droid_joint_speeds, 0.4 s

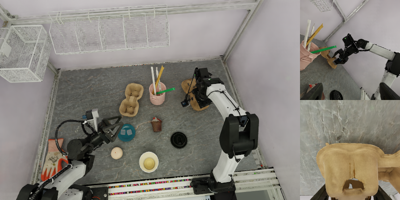R joints 2 115 91 -55 11 -105, 424 -320 74, 17 -18 -97, 95 29 12, 61. L joints -15 77 16 75 43 -58, 282 105 243, 50 -85 17, -63 -23 74, 80. Camera 54 -17 895, 43 -2 -90, -9 -100 -2

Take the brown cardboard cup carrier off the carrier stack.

[0.01, 0.01, -0.01, 0.01, 0.00, 0.00, 0.37, 0.00, 0.00, 0.00, 0.00, 0.00, 0.00, 0.13]
